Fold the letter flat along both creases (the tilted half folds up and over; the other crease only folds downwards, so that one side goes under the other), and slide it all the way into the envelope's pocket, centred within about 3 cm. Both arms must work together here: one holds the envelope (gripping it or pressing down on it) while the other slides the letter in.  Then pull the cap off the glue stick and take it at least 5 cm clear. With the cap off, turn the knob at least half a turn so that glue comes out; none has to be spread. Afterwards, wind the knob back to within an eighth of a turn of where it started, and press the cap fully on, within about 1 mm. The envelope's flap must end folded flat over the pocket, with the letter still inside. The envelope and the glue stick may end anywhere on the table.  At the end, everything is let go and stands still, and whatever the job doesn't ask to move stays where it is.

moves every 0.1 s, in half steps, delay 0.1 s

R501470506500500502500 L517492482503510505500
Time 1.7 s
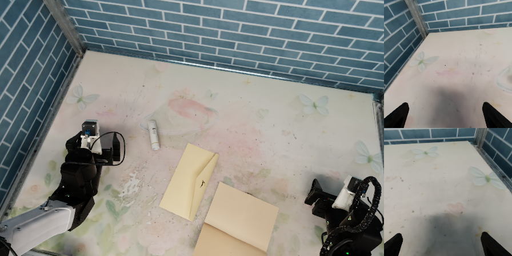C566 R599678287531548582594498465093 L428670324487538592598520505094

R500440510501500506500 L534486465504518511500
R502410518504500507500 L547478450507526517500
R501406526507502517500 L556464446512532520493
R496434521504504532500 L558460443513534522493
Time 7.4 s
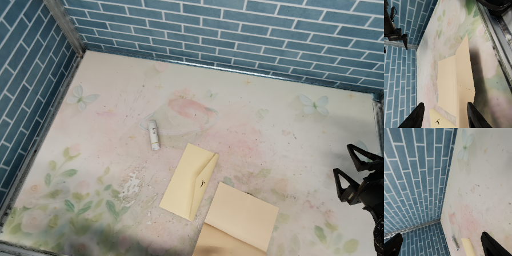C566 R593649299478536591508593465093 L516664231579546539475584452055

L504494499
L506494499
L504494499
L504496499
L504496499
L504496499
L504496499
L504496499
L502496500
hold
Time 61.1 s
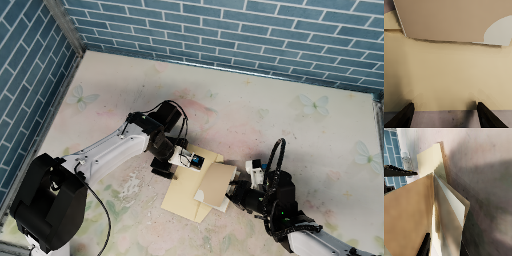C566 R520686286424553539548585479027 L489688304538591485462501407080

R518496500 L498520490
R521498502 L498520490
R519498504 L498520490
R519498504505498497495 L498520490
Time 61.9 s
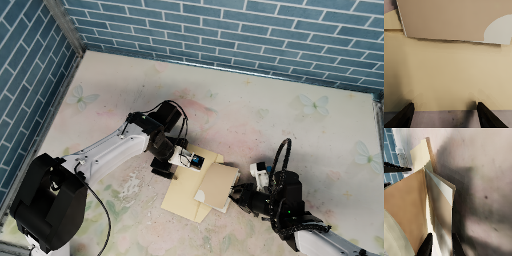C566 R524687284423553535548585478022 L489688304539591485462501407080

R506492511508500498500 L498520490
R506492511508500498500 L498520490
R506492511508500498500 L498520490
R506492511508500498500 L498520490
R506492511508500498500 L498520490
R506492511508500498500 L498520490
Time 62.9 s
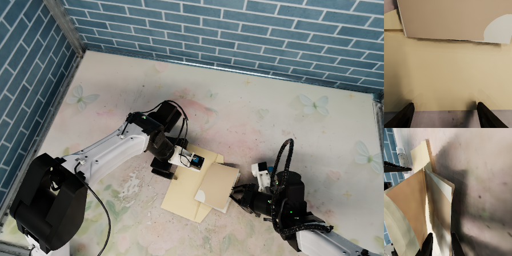C566 R525688284423553535549585479021 L489688304539591485462501407080

R502492510 L498520488
R502494510 L498520490
R500494510 L498520490
R500494510 L498520490
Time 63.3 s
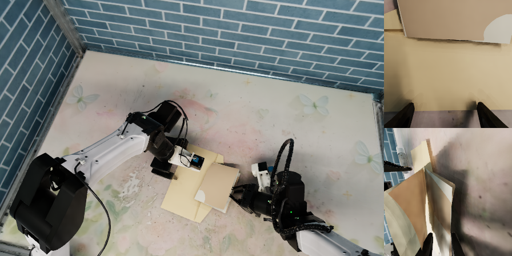C566 R525687284423553535549585480021 L489688304539591485462501407080

R500492510 L498520488
R500492510 L498520490
R500492512 L498520490
R500494510 L498520490
R500492510 L498520490
R500492510 L498520490
R500494510 L498520490
R500494510 L498520490
R500492510 L498520490
R500490510504502499495 L498520490
R500486510504502499495 L498520490
R500480512506502499495 L498520490
R498474513506500501495 L498520490
R499472515508500500495 L498520490
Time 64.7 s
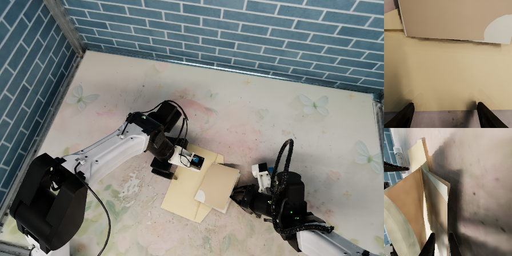C566 R525688283424555535550584477014 L489688304539591485462501407080

R497470517511500502495 L498520490
R499466515511498504495 L498520490
R500464512511498504495 L498520490
R506462501510494508495 L498520490
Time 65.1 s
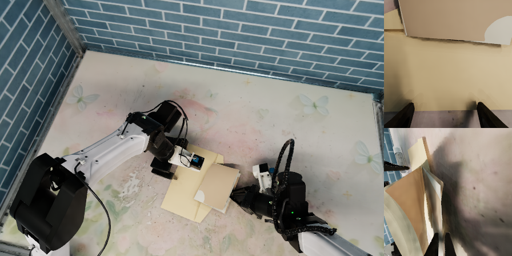C566 R525687283424555535550584477007 L489688304539591485462501407080

R510464490506490511495 L498520490
R513476481504488511500 L498520490
R513492475500488508500 L498520490
R504510479497490505500 L498520490
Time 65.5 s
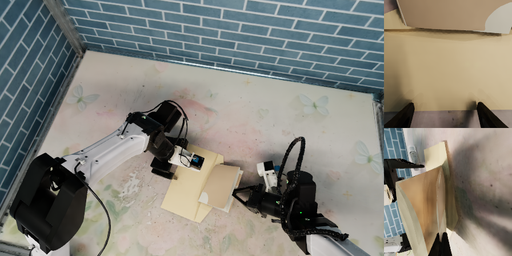C566 R527681282420549535545587482001 L489688304539591485462501407080

R494516483496492503500 L498520490
R482518491498494502500 L498520490
R473518497498496502508 L498520490
R465518501499496504500 L498520490
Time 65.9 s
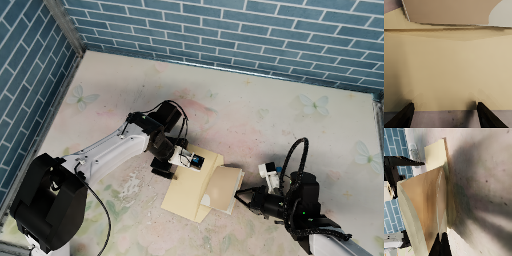C566 R528681281418547533544588483001 L489688304539591485462501407080

R460518504 L496520491
R465516507499498504500 L498520490
R467516509 L498520490
R471516510 L498520490
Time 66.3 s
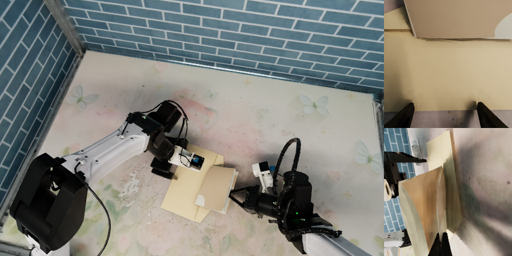C566 R523681282416545532542590485001 L489688304539591485462501407080

R473514509 L498520490
R475514509498502502500 L496520491
R474514511 L498520490
R478514511 L498520490
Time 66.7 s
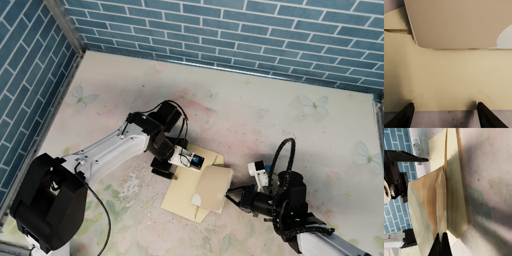C566 R520682283416543532540590485001 L489688304539591485462501407080

R483514507 L498520490
R489514506 L498520490
R491514506 L498520490
R491514506 L498520490
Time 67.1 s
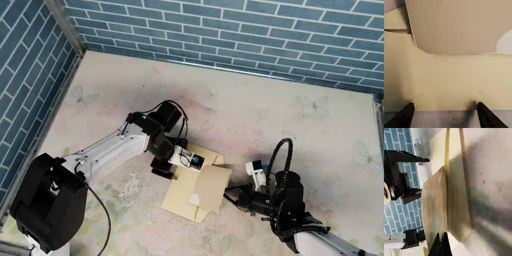C566 R519682283415543532540590485001 L489688304539591485462501407080

R491514506 L498520490
R491514506 L498520490
R493512504 L498520490
R496510503 L498520490
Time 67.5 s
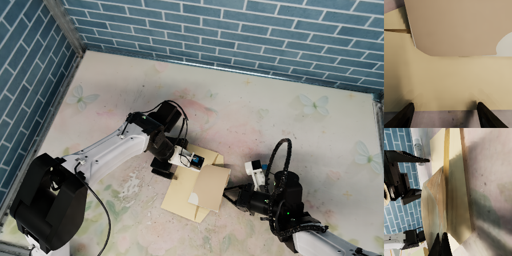C566 R519682283415542532539591486001 L489688304539591485462501407080

R496510503 L498520490
R498510502 L498520490
R498510502 L496520491
R491510504498502500500 L498520490
R485512507499502504500 L498520490
R479512508499502506500 L496520491
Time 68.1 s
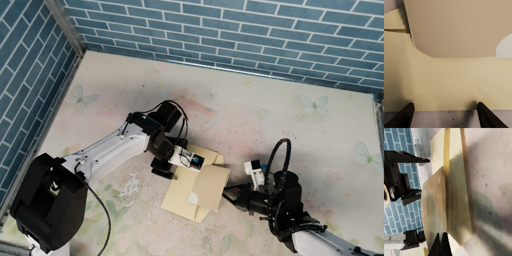C566 R518682284415541533538591486001 L489688304539591485462501407080

R477512509500502508500 L498520490
R481510506499502506500 L498520490
R485508505 L498520490
R492508502498502500514 L498520490
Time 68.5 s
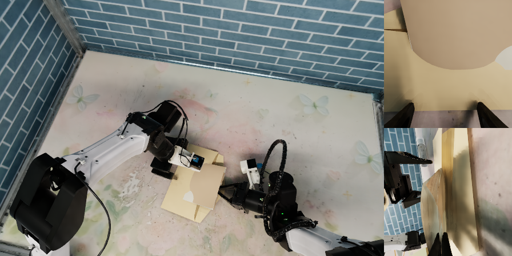C566 R515683285413537533535593487001 L489688304539591485462501407080

R496508499497500496505 L498520490
R500508498497500495500 L498520490
R500500502499500494500 L498520490
R501496504500498492509 L498520490
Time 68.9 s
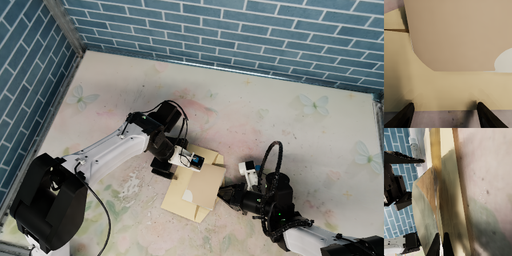C566 R515686284415541533537591483004 L489688304539591485462501407080

R501498504500498488509 L498520490
R501494506502498487506 L498520490
R502490510502498487500 L498520490
R502492508502498487500 L498520490
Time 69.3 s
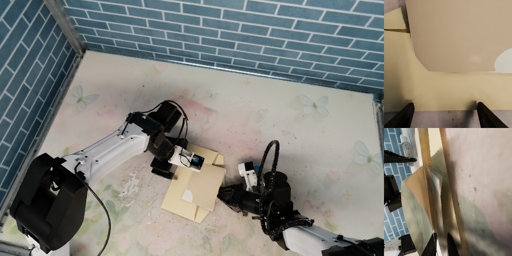C566 R515688284417546531542589481012 L489688304539591485462501407080

R504496507501500485500 L498520490
R504496507502500487500 L498520490
R504494507502500491500 L496520491
R504494507503502493500 L498520490
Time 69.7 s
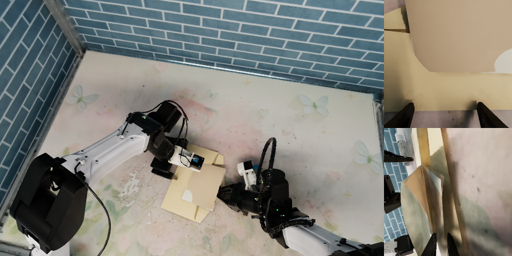C566 R515688284418550529546587480012 L489688304539591485462501407080

R504494507 L498520490
R504494507 L498520490
R504494507 L496520491
R503494505 L496520491
R504494507 L498520490
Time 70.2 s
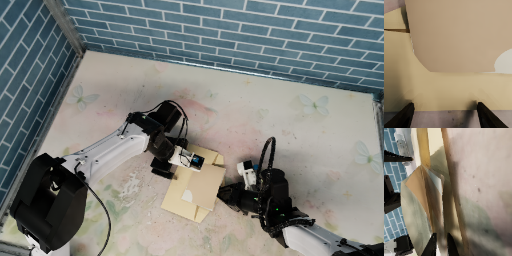C566 R515688284419550529546586480012 L489688304539591485462501407080

R504494507 L498520490
R504494507 L498520490
R504494507 L498520490
R503494505 L498520490
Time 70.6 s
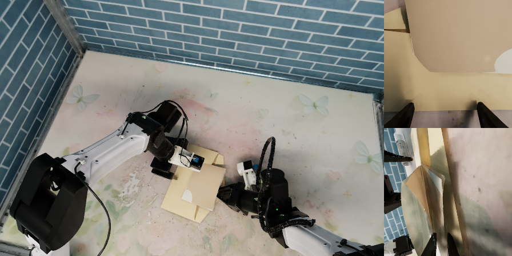C566 R515688284419551530547586480012 L489688304539591485462501407080

R503494505 L498520490
R503494505 L498520490
R503494505 L498520490
R503494505 L498520490
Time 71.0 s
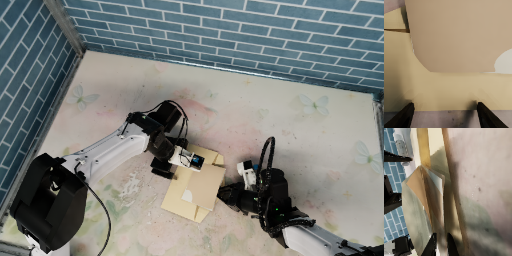C566 R515688284420551530548586480012 L489688304539591485462501407080

R503494505 L498520490
R501494506 L498520490
R499494504 L498520490
R499494504 L498520490
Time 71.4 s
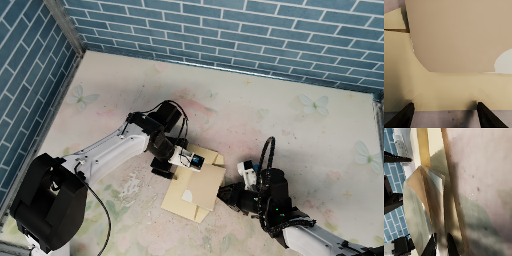C566 R515688284420552530548585480012 L489688304539591485462501407080

R499494504 L498520490
R499494504 L496520491
R499494504 L498520490
R499494504 L498520490
R499494504 L498520490
R509494502 L498520490
R518492498 L496520491
R523492493 L498520490
R529494492 L498520490
R525492485 L498520490
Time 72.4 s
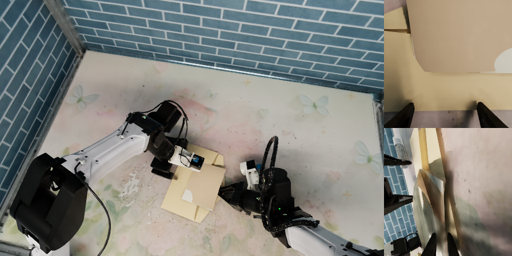C566 R518688284421553531549585480012 L489688304539591485462501407080

R523492481501494506500 L498520490
R513492481501494506500 L496520491
R503492483502492508500 L498520490
R493490485502492508500 L498520490
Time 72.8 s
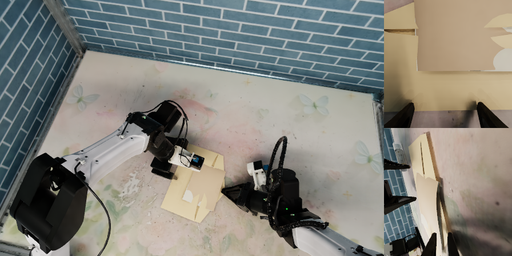C566 R522688284423554533550584479013 L489688304539591485462501407080

R491490485500492508500 L498520490
R488488490499494506511 L498520490
R485486495499494506511 L496520491
R484488501499494504512 L498520490
